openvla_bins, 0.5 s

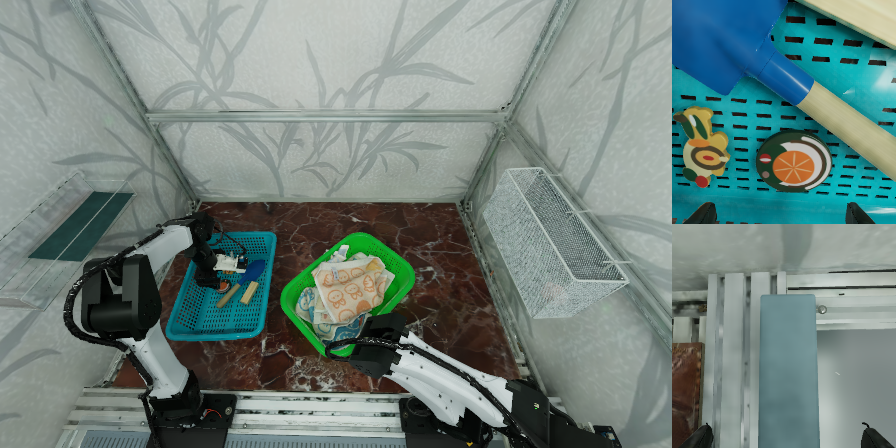R 424 441 552, 58 54 61, -4 77 -64, 75. L -379 173 867, 2 63 78, 9 77 -63, 65. Camera 820, -2 -64 -77

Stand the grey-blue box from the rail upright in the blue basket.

142 146 148 128 127 127 207 129 131 78 143 96 71 184
